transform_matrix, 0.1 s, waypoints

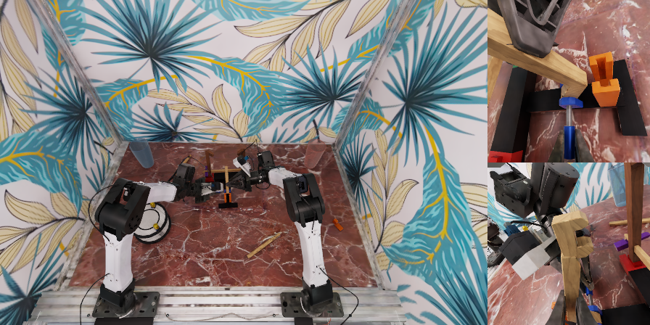R 429 -16 99, -14 97 -17, 93 7 -36, 11. L 426 42 34, 29 -74 -61, -93 -6 -37, 10. Camera -110 -60 911, 63 -2 -78, 0 -100 2
right matrix: 0.335 0.931 -0.143 0.429 0.212 0.074 0.975 -0.016 0.918 -0.357 -0.172 0.099; gripper: 0.011
left matrix: -0.233 -0.928 0.291 0.426 -0.670 -0.064 -0.740 0.042 0.705 -0.367 -0.607 0.034; gripper: 0.010

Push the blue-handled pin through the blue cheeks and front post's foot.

right matrix: 0.342 0.929 -0.143 0.428 0.220 0.068 0.973 -0.016 0.914 -0.364 -0.181 0.099; gripper: 0.000
left matrix: -0.243 -0.917 0.316 0.426 -0.688 -0.066 -0.723 0.031 0.684 -0.393 -0.615 0.034; gripper: 0.000
